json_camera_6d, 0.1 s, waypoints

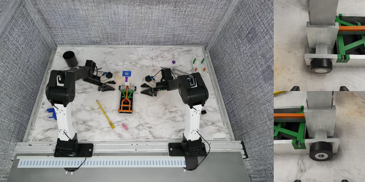R 36 -11 1047, -93 15 34, 5 -85 52, 44. L -149 -31 1034, 84 29 45, -3 87 -50, 44. Camera 923, 2 -48 -87
{"right": {"position": [0.036, -0.011, 1.047], "rotation": [-0.371, -0.498, -0.784, 0.051, -0.854, 0.518], "gripper": 0.044}, "left": {"position": [-0.149, -0.031, 1.034], "rotation": [0.537, -0.405, -0.740, -0.032, 0.867, -0.497], "gripper": 0.044}}

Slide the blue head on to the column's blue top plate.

{"right": {"position": [0.040, -0.020, 1.033], "rotation": [-0.355, -0.473, -0.807, 0.050, -0.871, 0.489], "gripper": 0.044}, "left": {"position": [-0.155, -0.038, 1.022], "rotation": [0.527, -0.410, -0.745, -0.023, 0.869, -0.495], "gripper": 0.044}}
